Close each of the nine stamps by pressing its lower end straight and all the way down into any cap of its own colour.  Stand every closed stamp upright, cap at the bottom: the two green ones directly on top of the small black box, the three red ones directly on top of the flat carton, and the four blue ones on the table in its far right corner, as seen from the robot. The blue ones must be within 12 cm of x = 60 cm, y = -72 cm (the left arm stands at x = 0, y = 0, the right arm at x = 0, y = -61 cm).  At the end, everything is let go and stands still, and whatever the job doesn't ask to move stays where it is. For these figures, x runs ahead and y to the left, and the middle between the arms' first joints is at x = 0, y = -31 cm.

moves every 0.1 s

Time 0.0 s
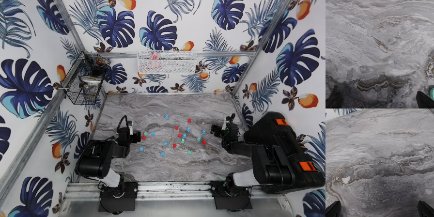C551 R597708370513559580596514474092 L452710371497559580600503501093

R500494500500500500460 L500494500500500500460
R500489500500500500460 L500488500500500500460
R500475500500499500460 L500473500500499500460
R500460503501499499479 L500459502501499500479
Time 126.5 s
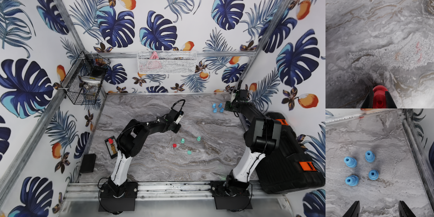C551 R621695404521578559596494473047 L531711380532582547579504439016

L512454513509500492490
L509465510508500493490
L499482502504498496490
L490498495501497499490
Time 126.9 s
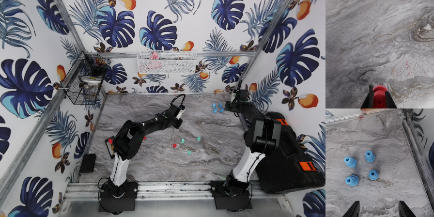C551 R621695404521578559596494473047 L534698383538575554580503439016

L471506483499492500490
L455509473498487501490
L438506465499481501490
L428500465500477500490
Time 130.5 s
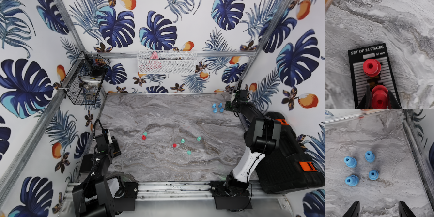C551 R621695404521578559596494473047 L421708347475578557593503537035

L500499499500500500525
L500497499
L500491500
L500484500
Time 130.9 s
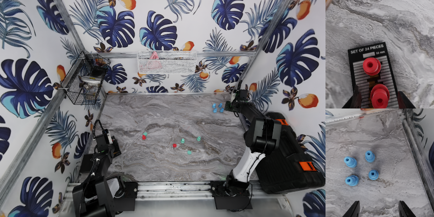C551 R621695404521578559596494473047 L421708347475579556593503537047

L500468500
L500453503
L507450505501504500500
L515458503499506499500
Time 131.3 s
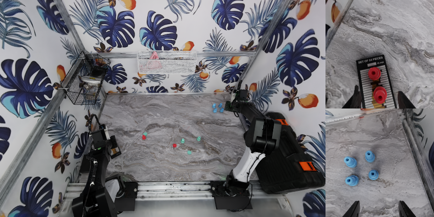C551 R621695404521578559596494473047 L421694349474576560593503536047

L531477503496511499500
L543487506495515499500
L556496512496520499500
L562500518498521499500
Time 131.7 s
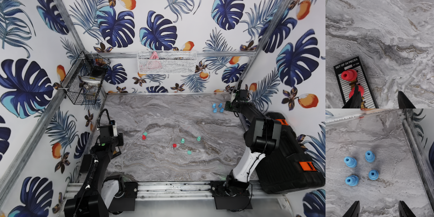C551 R621695404521578559596494473047 L437692351487579560599504516047

L569504524499523499500
L573503529502524498500
L567499533505522498500
L562497534507520497500
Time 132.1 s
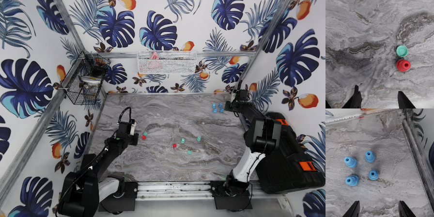C551 R621695404521578559596494473047 L461699356504583556599505486047

L549499530507515497500
L539502526507512497500
L525501520507508497500
L516500515506505497500
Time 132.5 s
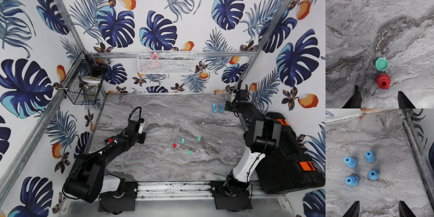C551 R621695404521578559596494473047 L470703360510581557597505476047

L510496511505503497500
L507496506503502497500
L506498502502502498500
L505499501501502498500
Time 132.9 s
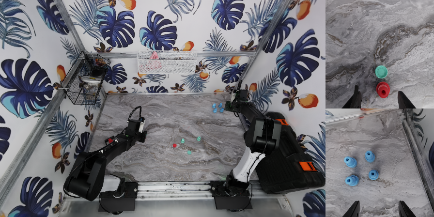C551 R621695404521578559596494473047 L471702363511579560597505475047

L505500500
L505499500
L504500500
L503500499
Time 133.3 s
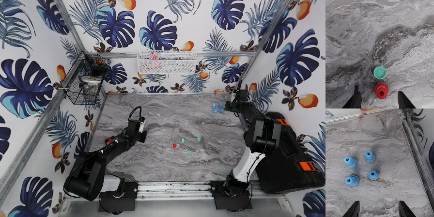C551 R621695404521578559596494473047 L472702363513578561597504474047

L502500499
hold
hold
hold
hold
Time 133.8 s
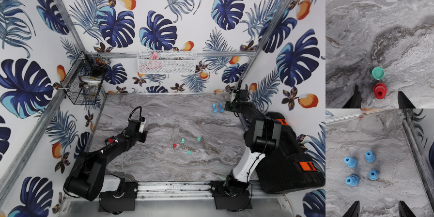C551 R621695404521578559596494473047 L473702363514578561596503474047

L500504500500500500485
L500507500499500500485
L500516500499500500492
L500521501
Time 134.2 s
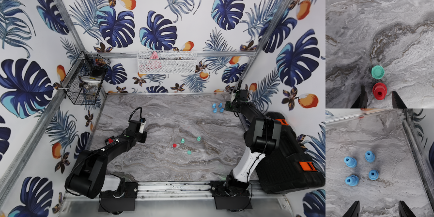C551 R621695404521578559596494473047 L473705362514579559596503473033

L500522502
L501518504
L502509506504500499500
L502504507504500499500
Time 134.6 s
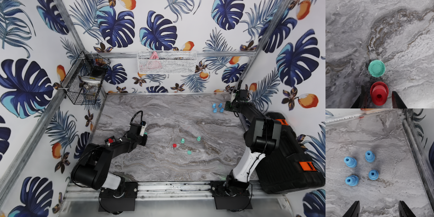C551 R621695404521578559596494473047 L472713361513580558596503473033

L501500506504500499500
L501498505
L500498503
L500499502
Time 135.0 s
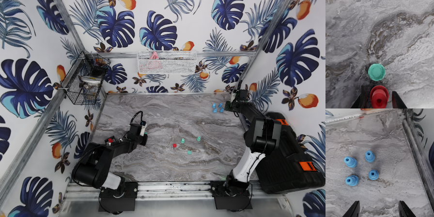C551 R621695404521578559596494473047 L473712362514579560596503473033

hold
hold
hold
hold
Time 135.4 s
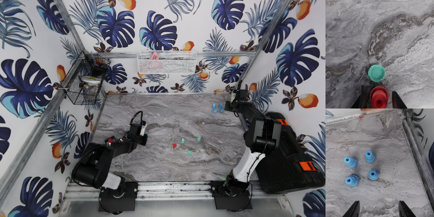C551 R621695404521578559596494473047 L473712363514578560596503473033

L499500500500500500467
L499500500500500500467
L499500500500500500485
L499500500499500500484
L500500500499500500484
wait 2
L500493500
L500485500
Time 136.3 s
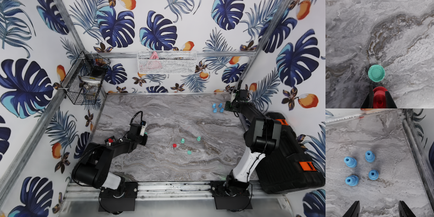C551 R621695404521578559596494473047 L473712362514579560596503473016

L502472499
L504459500501501500490
L517456498502505499490
L529462493501509500490
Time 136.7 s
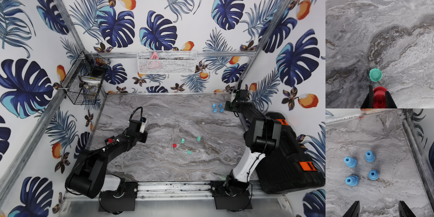C551 R621695404521578559596494473047 L476702362516578560595503470016

L549478483499515501490
L561487477499518501490
L573491475500521500490
L579493477500522500490
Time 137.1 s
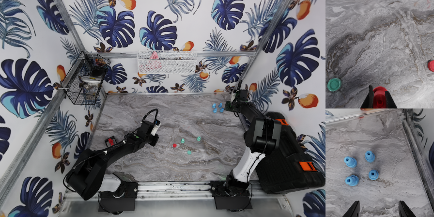C551 R621695404521578559596494473047 L494699354529579554586503450016

L575495482501520500490
L570494485502517499490
L556497490502513498490
L547500494503511498490
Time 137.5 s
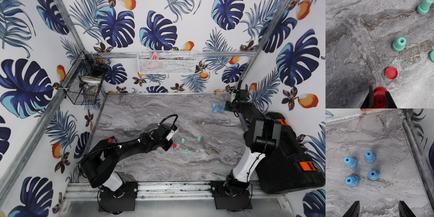C551 R621695404521578559596494473047 L519701345540581543571503429016

L530502500503506497490
L518503503503503497490
L511497506504501497490
L508494505503500497490
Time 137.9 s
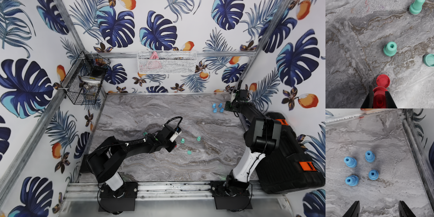C551 R621695404521578559596494473047 L523704344542581542568503427016

L506494504503500497490
L506495503502500498490
L505495503
L505496502
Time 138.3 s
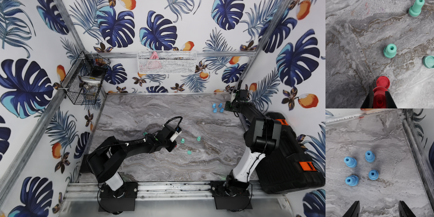C551 R621695404521578559596494473047 L524704345542580543568503427016

L504496502
L504496502
L503496503
L502497503
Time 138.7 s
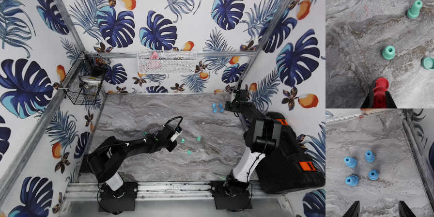C551 R621695404521578559596494473047 L524703345543579543568503427016

L501497502
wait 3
L502502501
L504504501
L506509501
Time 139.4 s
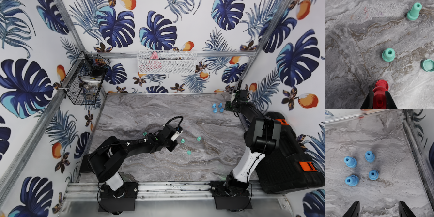C551 R621695404521578559596494473047 L525703345543579543568503426016

L505512501
L504513501
L502513502
L500511501
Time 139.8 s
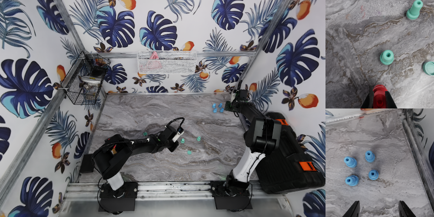C551 R621695404521578559596494473047 L527706346544579543567503426016

L498511499
L496509498
L495510497
L493511496
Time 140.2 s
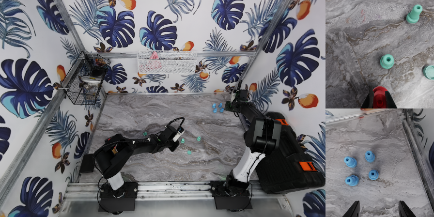C551 R621695404521578559596494473047 L528706346545577544567503426016

L493511495
L493511495
L493511495
L494509496
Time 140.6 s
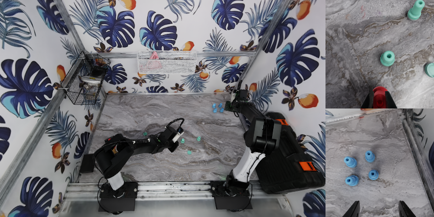C551 R621695404521578559596494473047 L527708346544578544568503426016

L496506498
L498502499
hold
hold
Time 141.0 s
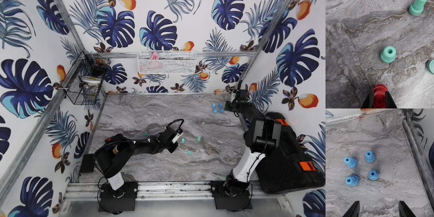C551 R621695404521578559596494473047 L526709345543579543568503427016

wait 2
L500500500
L500501500
L500503500
L500504500
L500506500
L501508500
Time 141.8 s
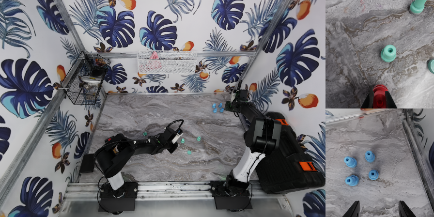C551 R621695404521578559596494473047 L526710345543579543568503427016

L498513498499500501490
L495518496498500503490
L494515495497500503490
L495511496498500503490
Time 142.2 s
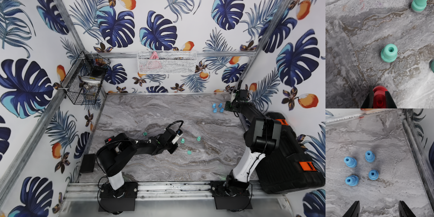C551 R621695404521578559596494473047 L527712345544578544568503427016

L494512495497500504490
L494511495497500504490
L494511495497500504490
L493511495497500504490
L493511495497500504490
L494511495497500504490
L500494500500500500490
L507478506503500496490
L507464506503500496490
L506450505503500496490
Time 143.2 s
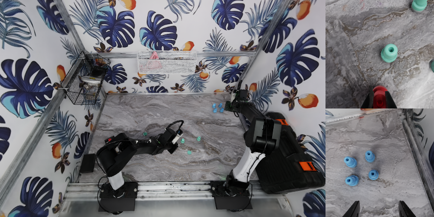C551 R621695404521578559596494473047 L526711345543579543568503427016

L507451506503500496490
L509456507504500494490
L508469506504500495490
L505478504503500496490
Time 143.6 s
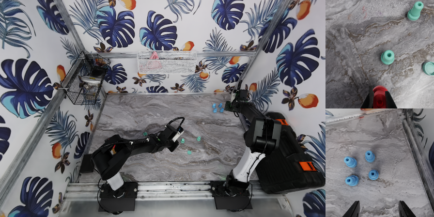C551 R621695404521578559596494473047 L527705345543579543568503427016

L506477505504500495490
L508476506505500494490
L508476507505500494490
L508480506504500495490
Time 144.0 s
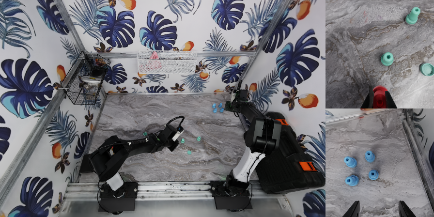C551 R621695404521578559596494473047 L527702346545577545568503427016

L499487504503498497490
L489495501501496499490
L467500497500489500490
L447505494498483501490
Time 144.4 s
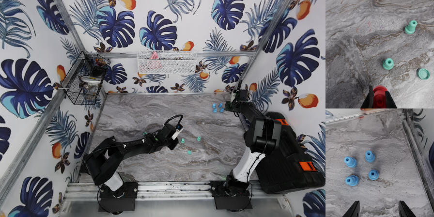C551 R621695404521578559596494473047 L525697346546574549571503430016

L425508491497476502490
L412508494497471502490
L404509492496468503490
L402511490495467504490
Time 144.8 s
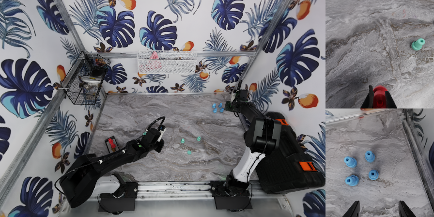C551 R621695404521578559596494473047 L500694345532573560588501452016

L402514488494467504490
L401517485493467505490
L400519482492467505490
L401520480490468505490
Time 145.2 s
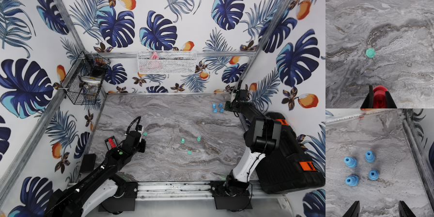C551 R621695404521578559596494473047 L469691345510571569599499487016

L404521478489470505490
L409522476488472504490
L423528475488478503490
L435531477489483501490
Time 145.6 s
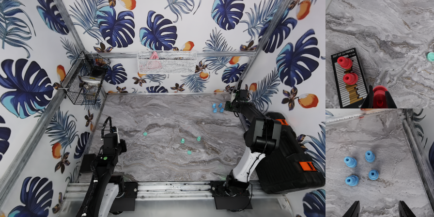C551 R621695404521578559596494473047 L436691343480572566596501527016

L458539482490491500490
L474543487491496499490
L492539494494502499490
L499532499497504499490
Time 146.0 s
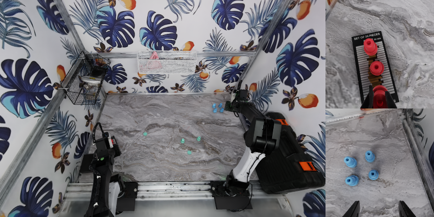C551 R621695404521578559596494473047 L426702338475578557593504536016

L501521502500503500490
L501516502
L501512501
L501511499
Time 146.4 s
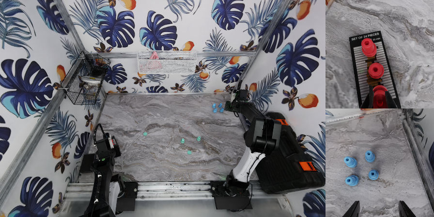C551 R621695404521578559596494473047 L426704340474576559593504536016

L502511498
L502512497497502499490
L502513496497502499490
L503513495497502499490
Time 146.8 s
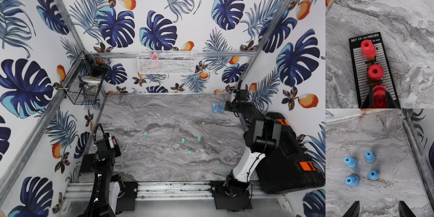C551 R621695404521578559596494473047 L426705340475577559594504535016

L502511496497502499490
L501505498
hold
hold
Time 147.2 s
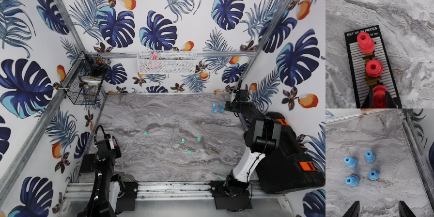C551 R621695404521578559596494473047 L426707339476578558594504534016

hold
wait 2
L500500500500499500533
L500500499500499500533
L500500500500499500525
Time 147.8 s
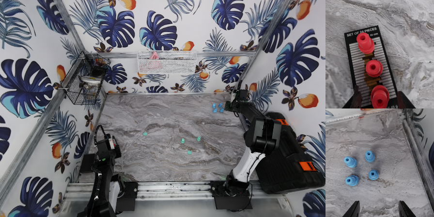C551 R621695404521578559596494473047 L426707339476578558594504533047

hold
hold
hold
L499499499
L499498499
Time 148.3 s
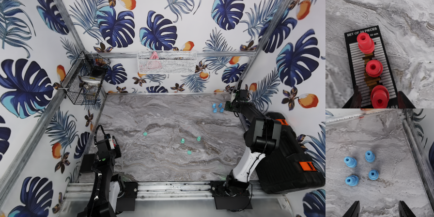C551 R621695404521578559596494473047 L426707339476578558594503534047

L500492499
L500485499
L501467500500501500500
L501450502
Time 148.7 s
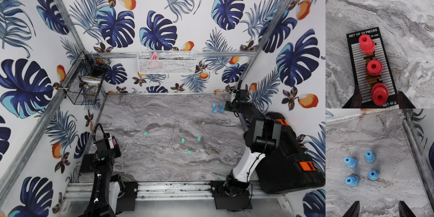C551 R621695404521578559596494473047 L426702339476578558594503534047

L515448503501505500500
L530458500499508499500
L556480500497515498500
L571493500496517498500
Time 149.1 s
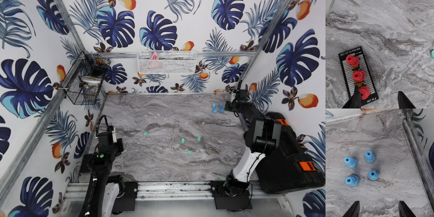C551 R621695404521578559596494473047 L440688342486575564598502519047

L579500503498518498500
L577499508501515499500
L575498514504513499500
L577493521507513497500
